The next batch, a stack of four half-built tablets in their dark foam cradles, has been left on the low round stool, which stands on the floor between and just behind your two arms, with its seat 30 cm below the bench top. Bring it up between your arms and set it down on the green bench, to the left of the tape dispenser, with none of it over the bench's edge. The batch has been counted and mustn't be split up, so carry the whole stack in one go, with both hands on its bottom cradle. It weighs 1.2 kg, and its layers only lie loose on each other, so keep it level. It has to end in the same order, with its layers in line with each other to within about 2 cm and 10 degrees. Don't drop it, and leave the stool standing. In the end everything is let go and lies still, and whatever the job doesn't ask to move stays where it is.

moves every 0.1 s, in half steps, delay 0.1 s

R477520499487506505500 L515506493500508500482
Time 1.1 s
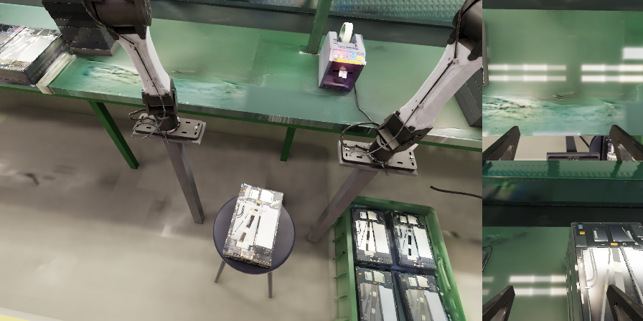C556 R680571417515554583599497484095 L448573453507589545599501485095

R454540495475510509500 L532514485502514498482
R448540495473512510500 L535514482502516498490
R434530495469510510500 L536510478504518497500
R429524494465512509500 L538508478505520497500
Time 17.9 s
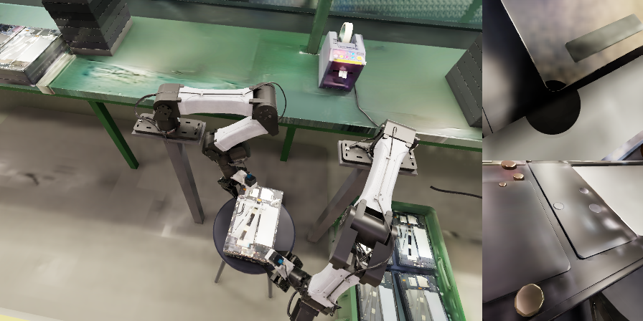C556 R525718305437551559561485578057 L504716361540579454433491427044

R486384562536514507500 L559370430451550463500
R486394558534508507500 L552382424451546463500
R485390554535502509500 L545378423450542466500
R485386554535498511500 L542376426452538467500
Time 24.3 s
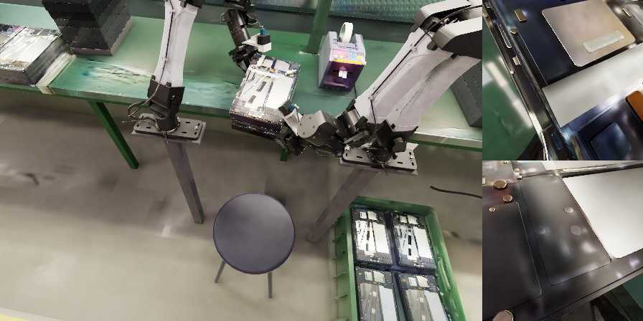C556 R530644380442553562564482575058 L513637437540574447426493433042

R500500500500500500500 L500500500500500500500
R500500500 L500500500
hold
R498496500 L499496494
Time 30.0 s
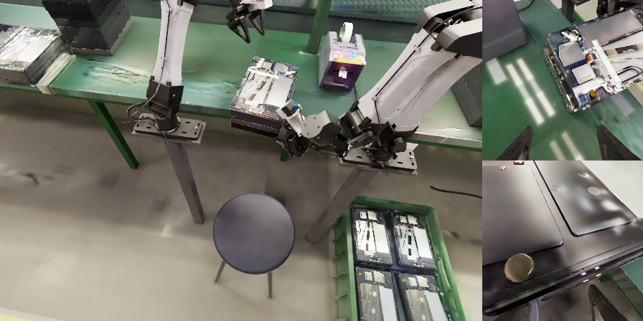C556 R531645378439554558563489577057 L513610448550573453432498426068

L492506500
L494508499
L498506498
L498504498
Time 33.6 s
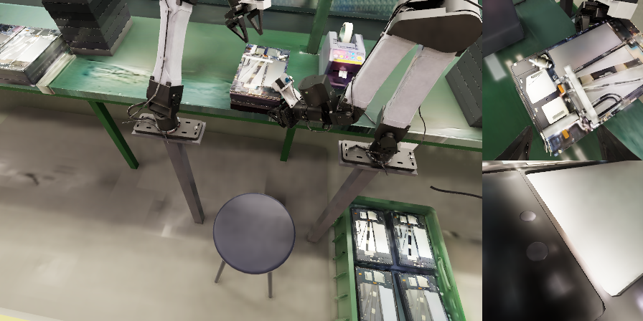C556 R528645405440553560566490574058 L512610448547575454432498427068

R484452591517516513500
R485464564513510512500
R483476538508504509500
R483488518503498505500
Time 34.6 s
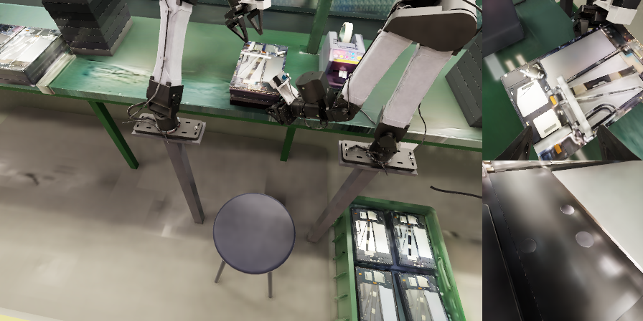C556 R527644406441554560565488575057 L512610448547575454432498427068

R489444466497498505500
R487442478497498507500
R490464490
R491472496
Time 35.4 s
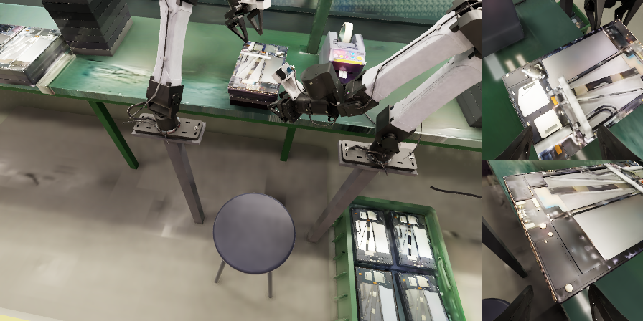C556 R527633399438553559564490576057 L512610448547575454432498427068

R489474498
R489472498
R487472499
R485478499
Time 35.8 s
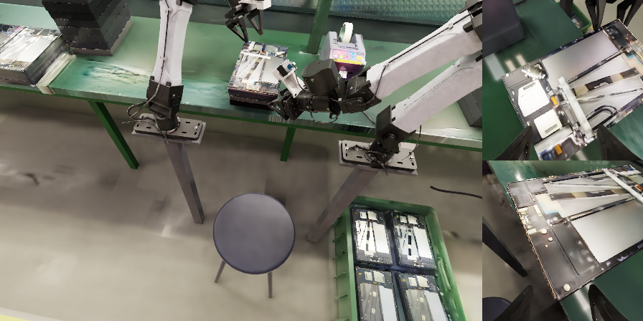C556 R527630399439553559564490576057 L512610448547575454432498427068

R485484499
R485486499
R486484501
R484484501
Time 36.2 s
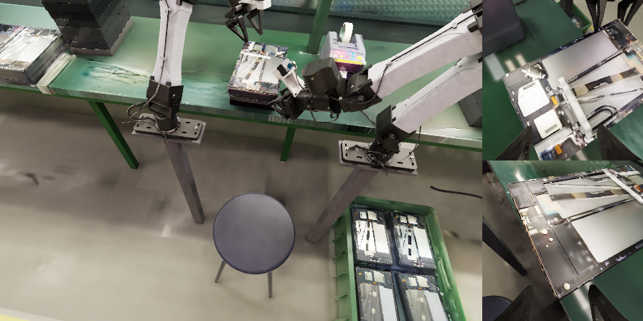C556 R527630399439554558564489576057 L512610448547575454432498427068

R486484501
R492492500
R493496497
R493496497
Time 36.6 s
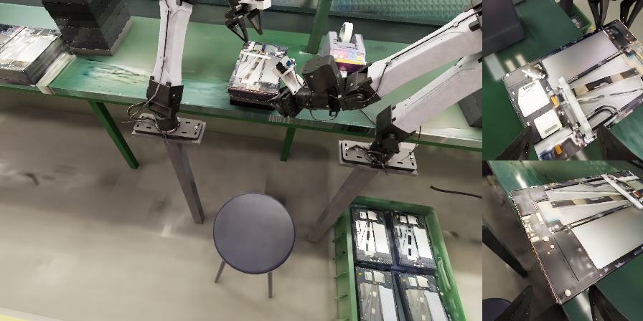C556 R526629399439553559564490576057 L512610448547575454432498427068

R494496499
R494496499
R494496499
R496496499
R496498499
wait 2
R504496511502488500500
R511494522502478500500
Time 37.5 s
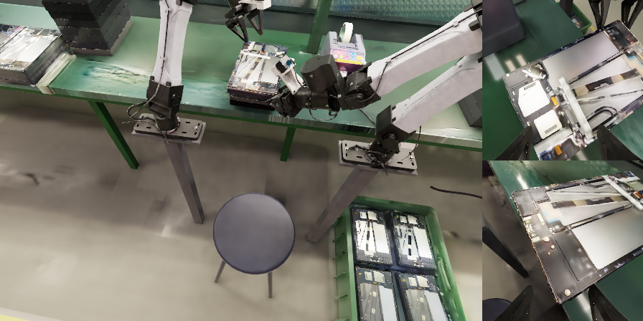C556 R526628399438553558564491577057 L512610448547575454432498427068

R512490536502482502500
R511492541506488499500
R507500533505492497500
R508498539508500498500
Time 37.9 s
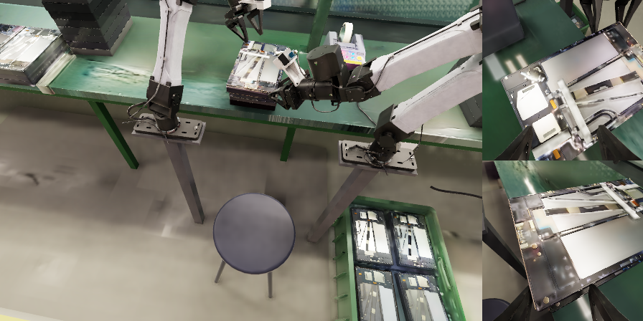C556 R526626405433552553559493581057 L512610448547575454432498427068

R508500539505502497500
R510500539505504497500
R506504521503500495500
R504512501499496496500
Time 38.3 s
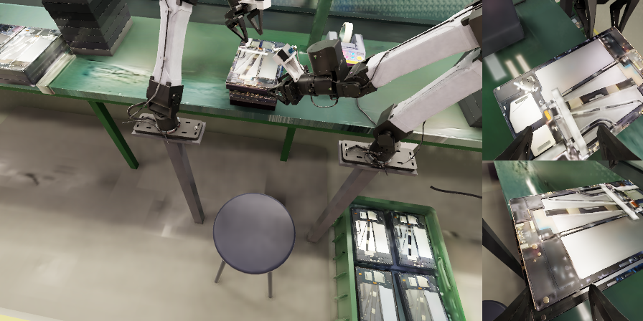C556 R526626409432551552557492582057 L512610448547575454432498427068

R505512495499496494500
R508512488
R511512483
R514512479
R514512479
R517516476
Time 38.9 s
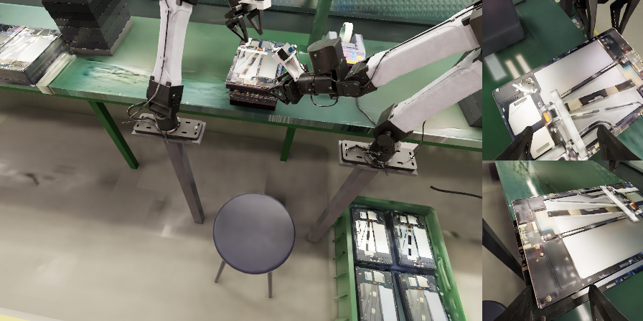C556 R526625408431551552556492582057 L512610448547575454432498427068

R522522477496502493500
R525528474496502493500
R530532479496504491500
R530534486496506489500
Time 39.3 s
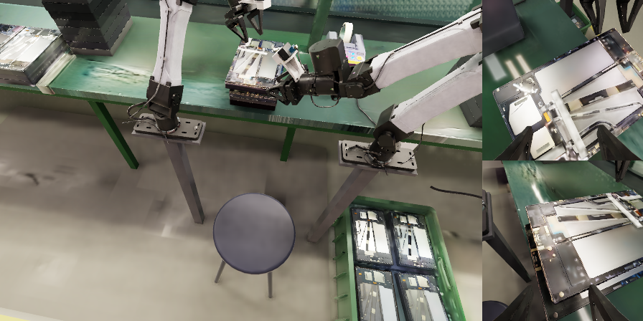C556 R525623405429549551554492584057 L512610448547575454432498427068

R527532492496506489500
R525532495496506489500
R526532497496506489500
R526532497496506491500
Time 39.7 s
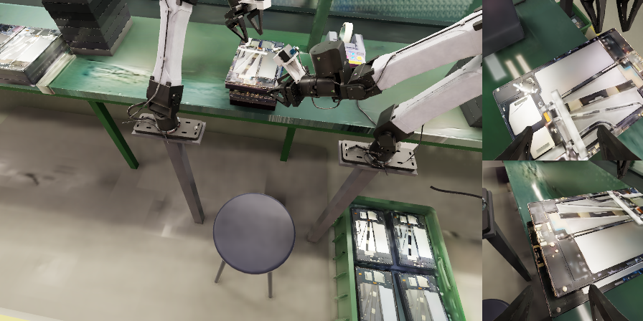C556 R525624404429549551554492584057 L512610448547575454432498427068

R522528495496504491500
R516518497499502494500
R506506501
hold
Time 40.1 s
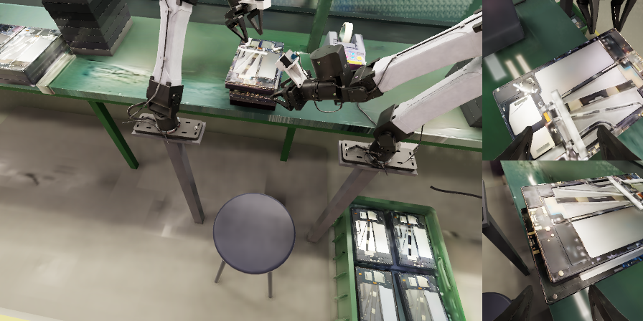C556 R528628404432553551556491583057 L512610448547575454432498427068

hold
hold
R509500502 L488502523501496504500
R517500505500496500500 L475504548505492505500
R517502494 L463508569508488509500
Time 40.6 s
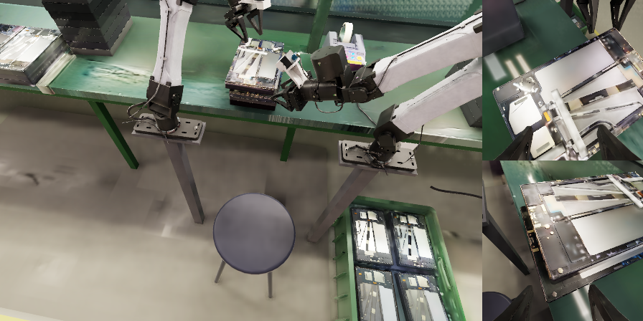C556 R529628404433553552556491582057 L511611450548575454433498426068

R512504487500494500500 L456512575508488511500
R504516479500492498500 L453520569509490514500
R502524481498492498500 L454528565507492515500
R498528488500494500500 L463542538503496514500
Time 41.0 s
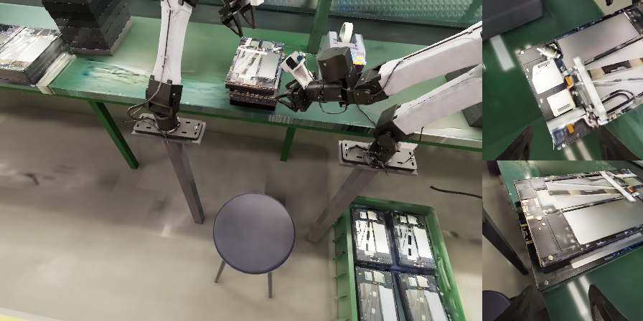C556 R532629403433553552557491582057 L506614463550578462439501421068

R491524496500494502500 L475552519502500512500
R482516504501494504500 L488554502502502508494
R477504509503494505500 L497558505507504505494
R474494514504494507500 L505548515515504501484
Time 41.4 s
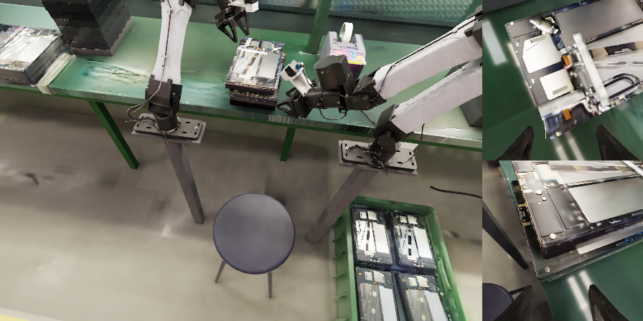C556 R533635403434556551556491582057 L502620463546578458441492420065

R475488517504494507500 L513540524524504497487
R475484519504496507500 L515528523524504499489
R476478521504496509500 L515520523526504499495
R477464536511502512500 L517506525526504499500
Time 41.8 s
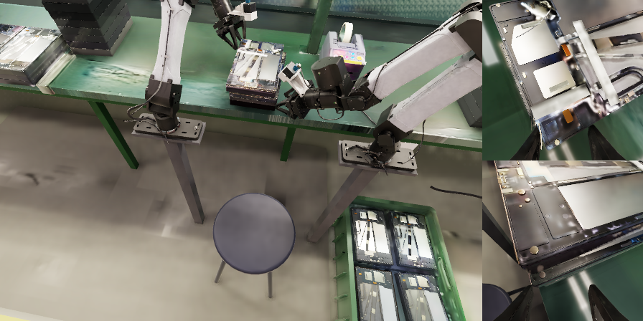C556 R532637404435556550556491583057 L501625460546576455442488420048

R482452553515508513500 L518504519524504499500
R484446561519512512500 L519502514520504498500
R487438572521516514500 L520500510518506498500
R487438574522518516500 L521500514520506498500
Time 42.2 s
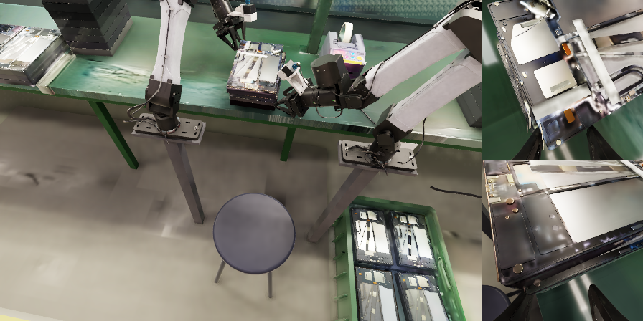C556 R532637406434556549554491583057 L501626459546576454442487420047

R487436574522518516500 L520500516520506498500
R482454543513508514500 L520502528526504497500
R477472517506498509500 L518502539530504496500
R479474515504498509500 L519504541532504495500
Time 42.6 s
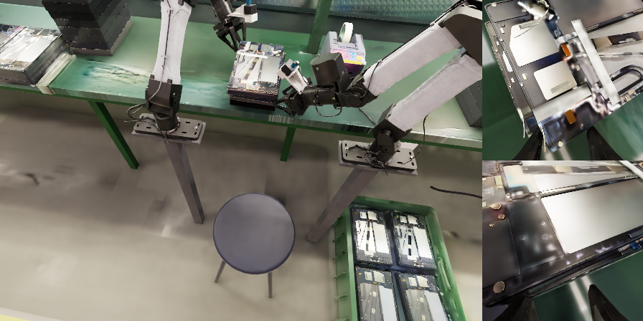C556 R532637407433557549554491584057 L501626457545576453441485420047

R484472503504498509519 L515500554534502495520
R492468489506498509519 L510496569536502495520
R495454478506498507526 L510476576536502495526
R504448469503500505516 L513460583537504492515
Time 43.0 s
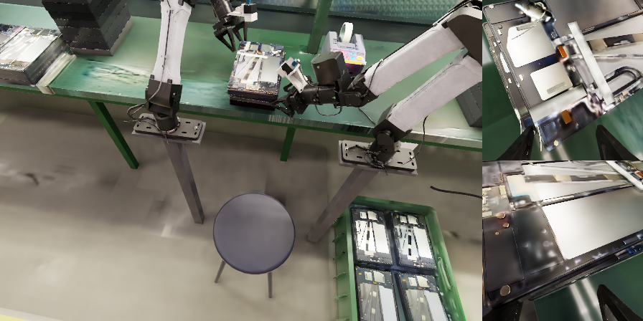C556 R531634407432554550554491584079 L501624458544576453441485421069

R507444474498500500512 L514448567533504493518
R509440484495502495500 L508438539524502497511
R500434500492504491500 L509436492513502501509
R489424506494502493500 L511434457
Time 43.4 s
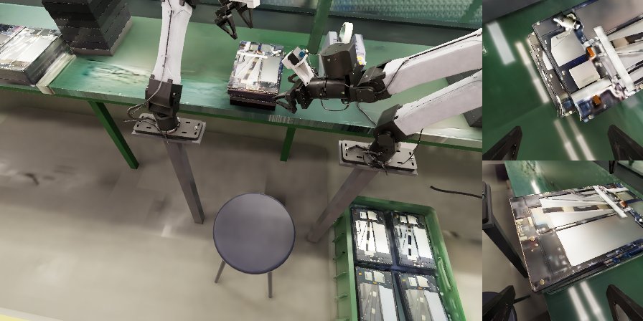C556 R531623404429549551554491584094 L504616468549580466440502420091

R493456504494500493500 L505446448497502507500
R500486498494500491500 L503452456497500507500
R505506495494500493500 L496464470497500507500
L493478475495500507500
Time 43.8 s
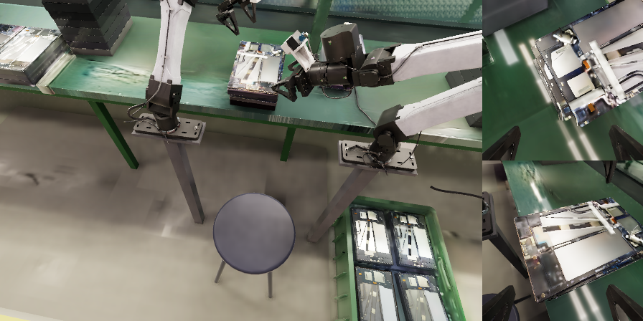C556 R530616404431552551554490584094 L506611465549581467440504420093

R496490501 L493480477495500507500
R494488501 L493478477495500507500
R492486502 L491480477495500507500
R492486502 L491480477495500505500
